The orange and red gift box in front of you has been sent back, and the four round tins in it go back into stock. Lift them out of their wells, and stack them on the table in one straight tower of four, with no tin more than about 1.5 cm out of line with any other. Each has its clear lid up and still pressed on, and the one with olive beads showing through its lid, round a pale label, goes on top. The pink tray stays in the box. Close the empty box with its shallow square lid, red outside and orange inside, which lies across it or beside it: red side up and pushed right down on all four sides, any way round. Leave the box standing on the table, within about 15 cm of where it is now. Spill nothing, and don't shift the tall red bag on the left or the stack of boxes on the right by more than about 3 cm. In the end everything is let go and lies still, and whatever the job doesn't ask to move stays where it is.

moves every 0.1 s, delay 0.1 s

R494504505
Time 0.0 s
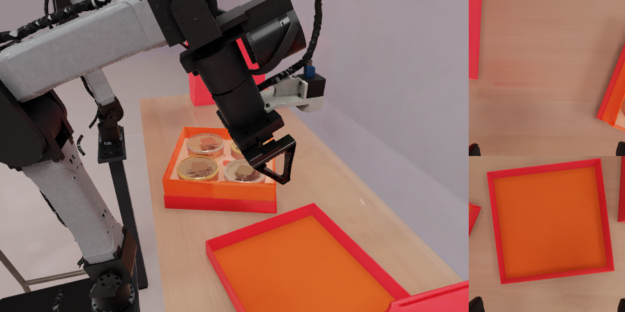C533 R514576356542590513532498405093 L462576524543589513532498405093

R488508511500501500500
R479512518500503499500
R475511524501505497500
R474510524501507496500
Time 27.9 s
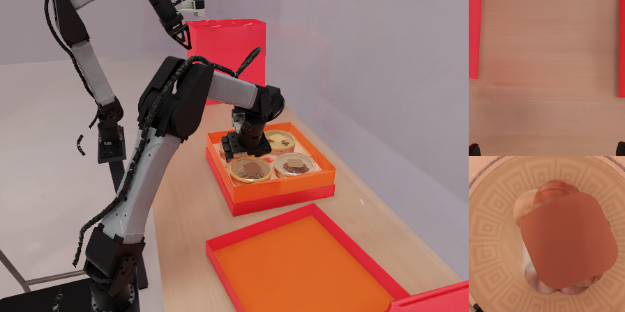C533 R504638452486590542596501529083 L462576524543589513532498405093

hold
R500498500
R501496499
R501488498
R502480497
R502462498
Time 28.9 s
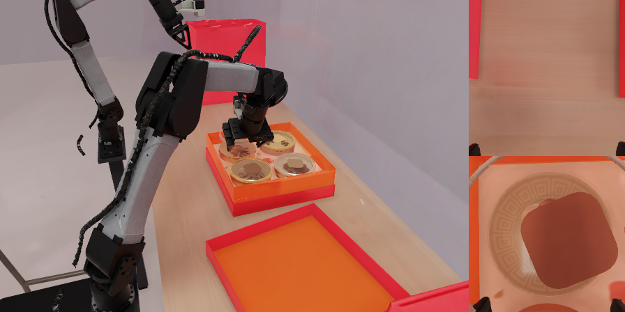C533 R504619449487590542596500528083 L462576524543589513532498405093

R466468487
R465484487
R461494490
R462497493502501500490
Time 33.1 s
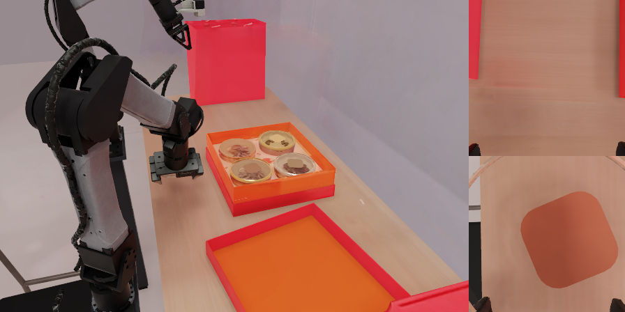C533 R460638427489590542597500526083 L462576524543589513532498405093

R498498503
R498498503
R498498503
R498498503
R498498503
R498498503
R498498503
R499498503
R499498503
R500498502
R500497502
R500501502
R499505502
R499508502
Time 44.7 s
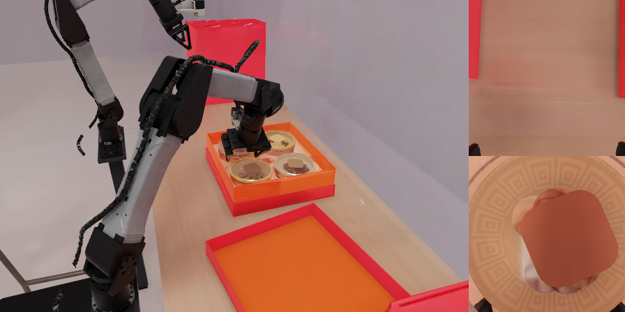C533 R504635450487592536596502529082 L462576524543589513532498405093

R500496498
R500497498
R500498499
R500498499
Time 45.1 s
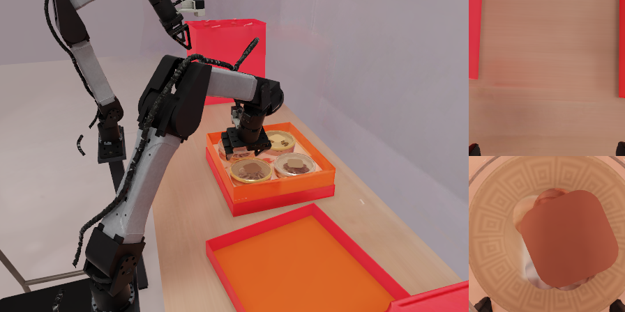C533 R504634450487592536596502529082 L462576524543589513532498405093

R500498499
R500498499
hold
hold
R500498499
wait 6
R501500500
R501501501501500501490
R501503501502500501490
R500505502503500501490
R500508502504500502490
R498510502504500502490
R498511502505500503490
R498511502505500503490
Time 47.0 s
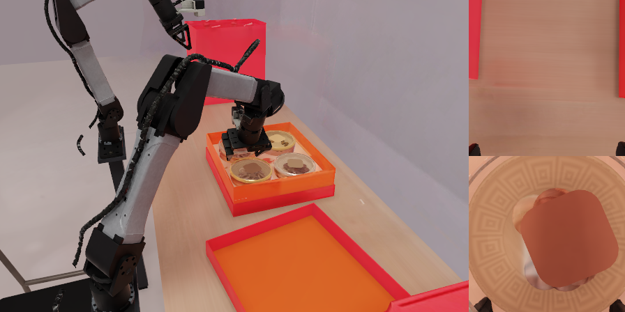C533 R504635450487591540596501529082 L462576524543589513532498405093

R498511502504500503490
R498510502503500502490
R498509502
R498507501
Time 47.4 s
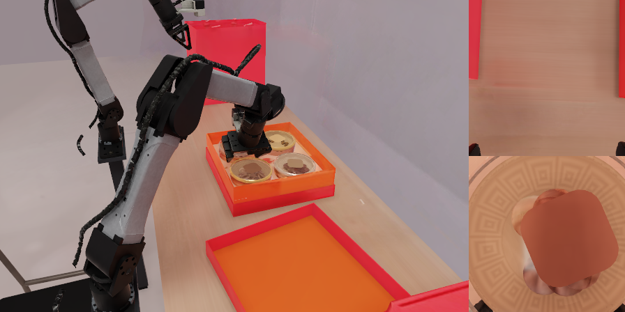C533 R504637450486590541596501529082 L462576524543589513532498405093

R498506501
R498506501
R498505501
R498505501
R498505501
R498505501
R498505501
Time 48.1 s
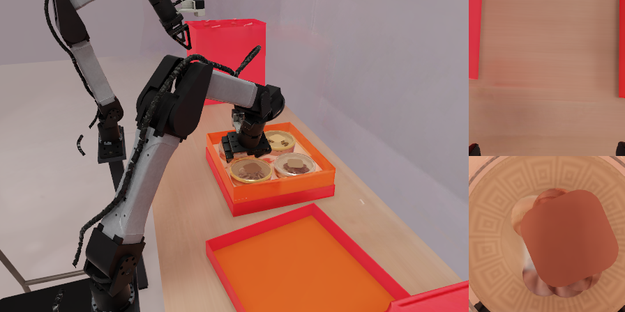C533 R504637450487590542596501529082 L462576524543589513532498405093

R498504501
R498503500
R498502500
R498502500
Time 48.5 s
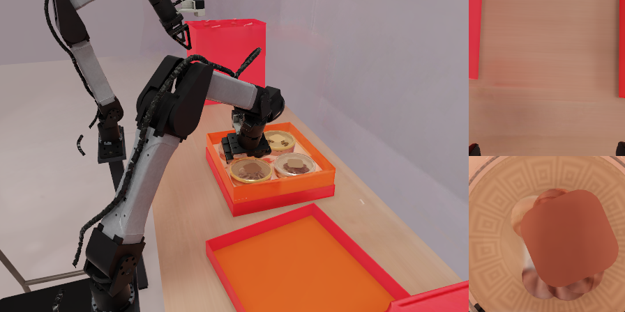C533 R504638450486589543596501529082 L462576524543589513532498405093

R498502500
R499502500
R498502500
R498502500
R498502500
R498502500
R498502500
R499502500
R499502500
R499502500
R499502500
R498502500
R498507497498500502490
R497512493495500502490
R495517489493500503490
R494522485491501503490
R494525483490501503490
R494528482489501504490
R493530480487501504490
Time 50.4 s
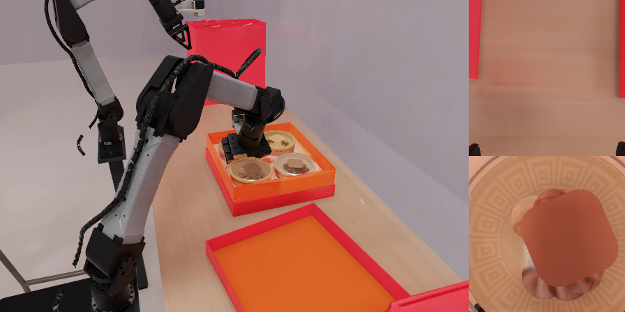C533 R504638450486589543596501529082 L462576524543589513532498405093

R493533478486501504490
R492535476485501504490
R492537475484501505490
R491540473483501505490
R491540473483501505490
R491539473483501505490
R491539473483501505490
R490539473483501505490
R490539473484501505490
R490539473484501505490
R490539473483501505490
R490539473483501505490
R490539473483501505490
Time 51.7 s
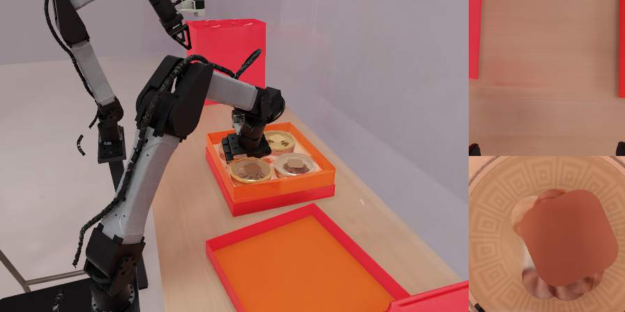C533 R504638450486589543596501529082 L462576524543589513532498405093

R490539473483501505490
R490539473483501505490
R492534477485501505490
R493528481488501504490
R496517489492500502490
R499507497497500501490
R500502501498500500490
R500498505500500499490
R500495506
R500493507
R501490505
R501487505
R501488505
R501488506
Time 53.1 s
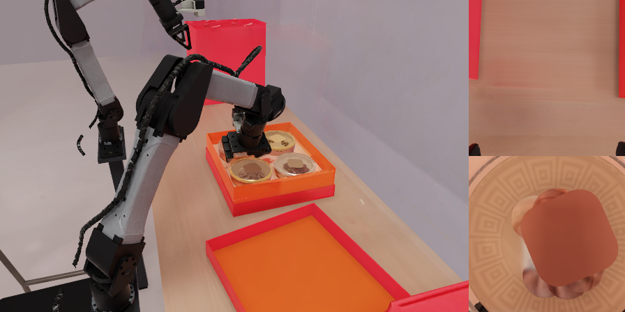C533 R504636450485589543596502529082 L462576524543589513532498405093

R501490506
R501491506
R501493506
R502493506
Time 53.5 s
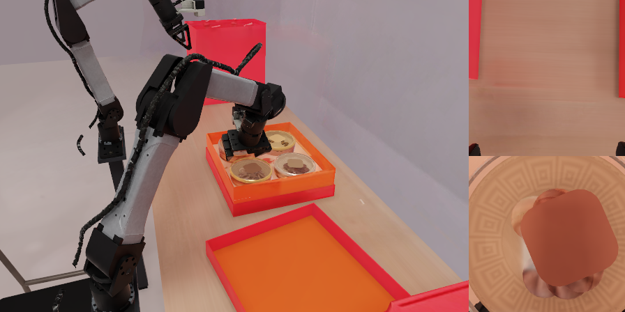C533 R504635450485589542596502528082 L462576524543589513532498405093

R501495506
R501496505
R501496505
R501496505
R501496506
R501496506
R501496506
R501496506
R501496505
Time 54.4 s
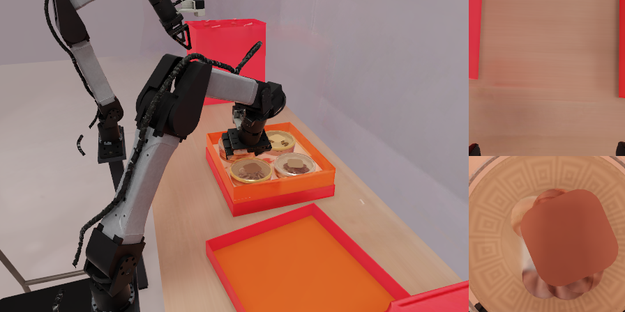C533 R504634450485589542596503528082 L462576524543589513532498405093

R502497505
R502498504
R503499504
R503499504
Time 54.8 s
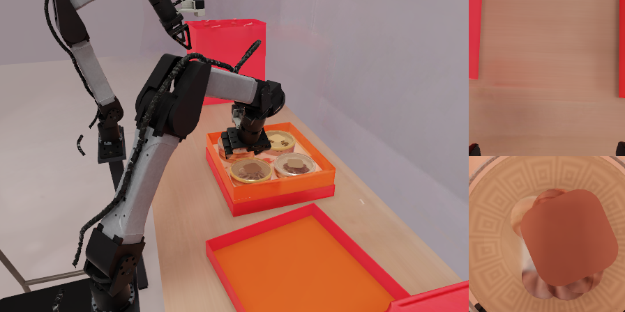C533 R503634450486590542596502528082 L462576524543589513532498405093

R503499504
R503499504
R503499504
R503498504
R503499505
R503499504
R502499504
R502500504
R502500504
R502495503
R502491503
R501476503
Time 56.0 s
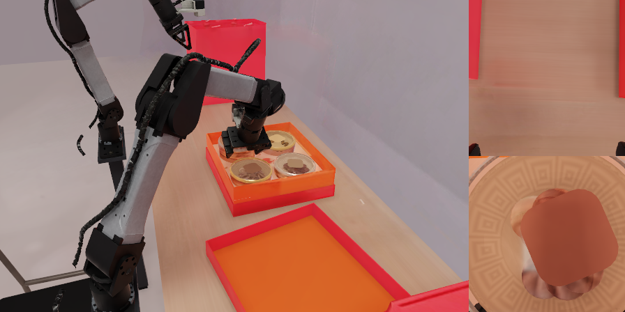C533 R504632451486589543596501528082 L462576524543589513532498405093

R501463502
R496452498
R489449493
R474463483498500502490
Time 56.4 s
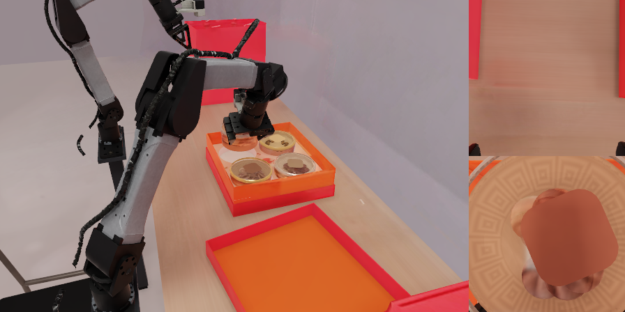C533 R505620453488589544596499528082 L462576524543589513532498405093

R463472477
R464480477
R464490477
R466497479499502500490
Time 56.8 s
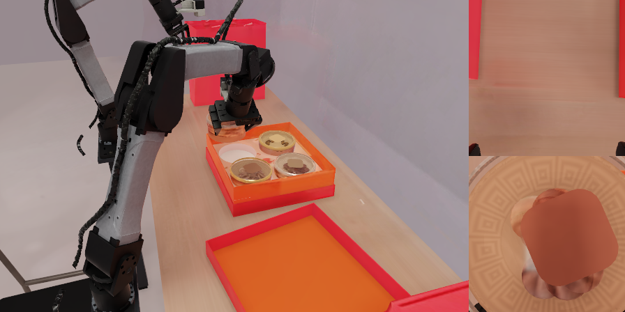C533 R492612445485589543596502529081 L462576524543589513532498405093

R464502478
R476499487
R477497489503502498490
R476498488503503497490
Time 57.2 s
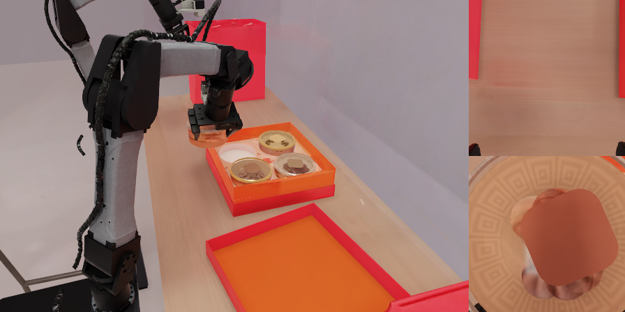C533 R483612440485590541596503529081 L462576524543589513532498405093

R467501482502502498490
R465506483502502498490
R469512485503502498490
R476517488502503498490
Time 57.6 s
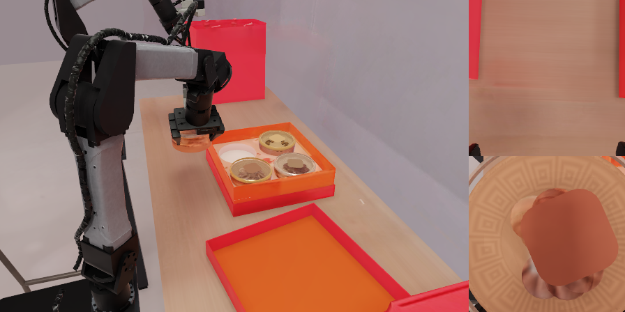C533 R470614433485590540596503529081 L462576524543589513532498405093

R482526491502503498490
R487531495503503498490
R489534496504503498490
R494522501505503497490
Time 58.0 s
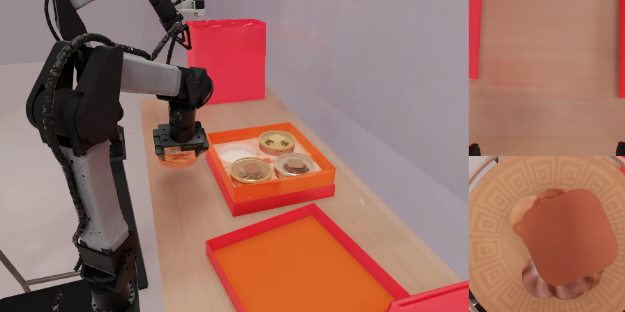C533 R462625427485591538596504528081 L462576524543589513532498405093

R498517505506502497490
R500513507506502497490
R500516505505501497490
R499517503504501498490
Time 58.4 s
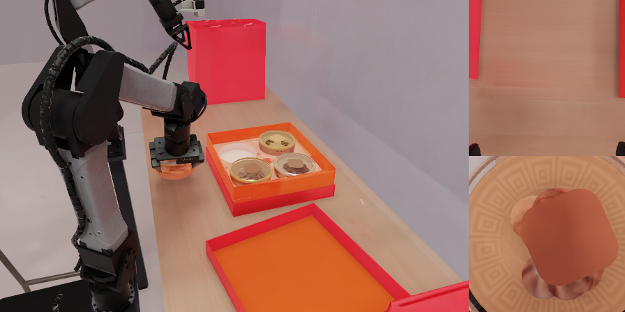C533 R460631427486591540596503527081 L462576524543589513532498405093

R500515503504501498490
R500512503503501498490
R501508503503501498490
R501509503
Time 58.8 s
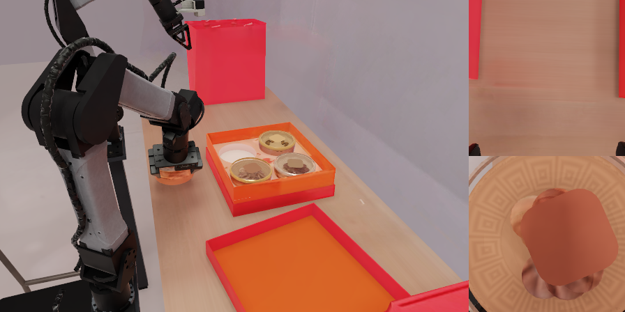C533 R460634427487590541596502526081 L462576524543589513532498405093

R502511501
R501513500
R501514501
R501512501
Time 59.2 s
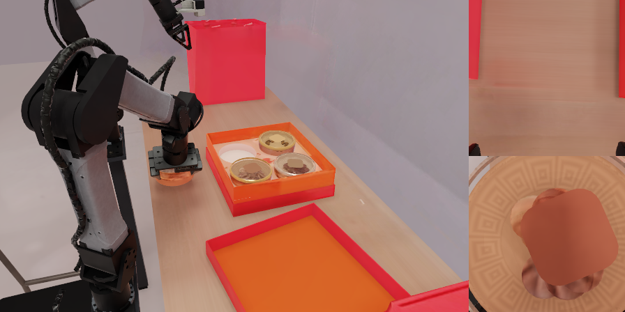C533 R460635427488590542597501526081 L462576524543589513532498405093

R501511501
R501510500
R501509499
R501509499
